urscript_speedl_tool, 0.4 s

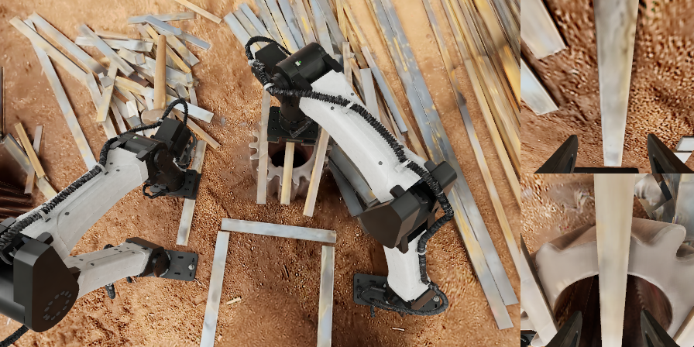R 37 571 263, -2 100 1, 99 2 -11, 54. L -242 676 167, -1 100 -6, 99 0 -12, 63. Camera 727, -6 95 30, 100 6 0

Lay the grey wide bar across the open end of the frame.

speedl(in_tool([0.000, 0.000, 0.000, 0.00, 0.00, 0.00]), a=5) # right
rq_move(108) # right
speedl(in_tool([0.001, -0.001, 0.060, 0.00, 0.01, 0.00]), a=5) # left
rq_move(82) # left
